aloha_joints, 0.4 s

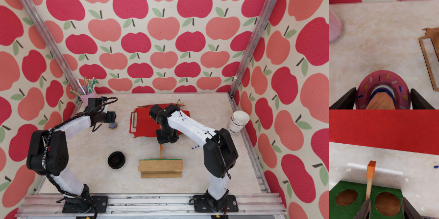R joints 41 103 88 -74 0 30, 257 -84 129, 2 2 -100, 18 -98 -2, 43. L joints -4 99 65 -15 1 -1, 456 270 104, 65 -5 -76, -8 -100 0, 73. Camera -139 -82 861, 65 1 -76, -1 -100 -2
[-0.067, 1.733, 1.134, -0.266, 0.013, -0.012, 0.79, 0.719, 1.790, 1.541, -1.286, 0.001, 0.531, 0.46]

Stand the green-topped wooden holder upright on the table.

[-0.067, 1.733, 1.134, -0.266, 0.012, -0.012, 0.74, 0.773, 1.813, 1.537, -1.193, 0.059, 0.767, 0.46]
